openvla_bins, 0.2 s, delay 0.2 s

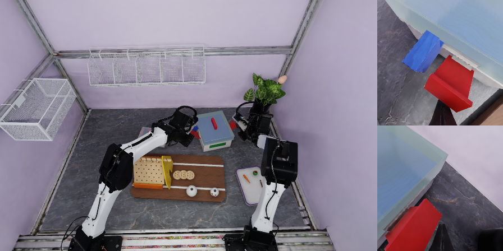R 263 0 1050, -44 -29 85, 70 -71 12, 0. L 1 66 1002, 38 18 91, 74 52 -41, 0. Camera 881, -1 -64 -77

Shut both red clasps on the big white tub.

125 128 127 128 128 128 0 132 126 128 128 128 128 0
